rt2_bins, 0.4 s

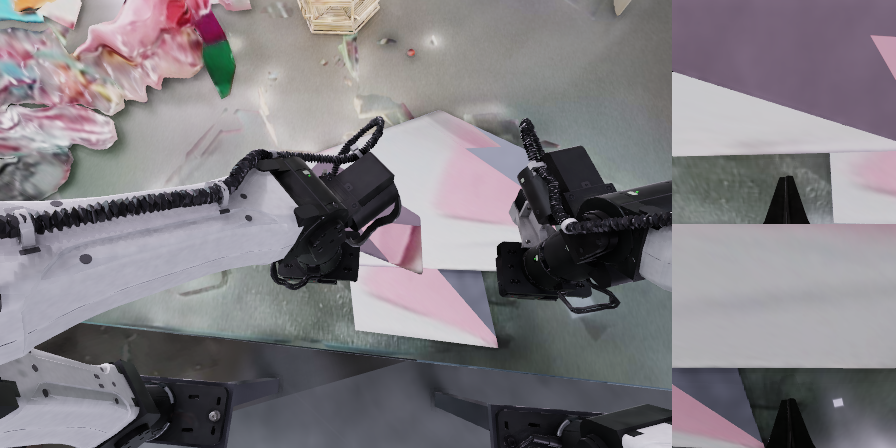R 203 -219 29, 1 1 -100, 0 -100 -1, 0. L 208 60 33, 4 0 -100, -1 -100 0, 0. Camera 71 9 556, 37 7 -93, 7 -100 -5

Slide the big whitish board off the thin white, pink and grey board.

0 128 128 121 129 127 127 255 128 128 121 128 128 128 255
